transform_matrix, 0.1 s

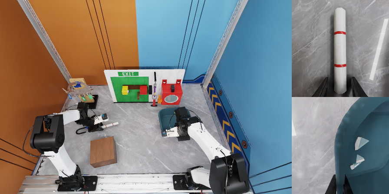R 243 -267 89, 25 -4 -97, 96 10 25, 11. L 337 247 14, 14 -46 -87, -96 -27 -1, 39. Camera -123 -69 888, 64 0 -77, -1 -100 -1
right matrix: -0.083 0.964 0.251 0.243 0.995 0.095 -0.038 -0.267 -0.060 0.247 -0.967 0.089; gripper: 0.011
left matrix: 0.235 -0.961 0.142 0.337 -0.842 -0.275 -0.464 0.247 0.485 -0.010 -0.874 0.014; gripper: 0.039

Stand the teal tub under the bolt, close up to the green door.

right matrix: -0.019 0.964 0.265 0.253 0.998 0.034 -0.054 -0.239 -0.061 0.264 -0.963 0.091; gripper: 0.004
left matrix: 0.235 -0.962 0.139 0.336 -0.847 -0.273 -0.457 0.248 0.478 -0.011 -0.878 0.013; gripper: 0.037
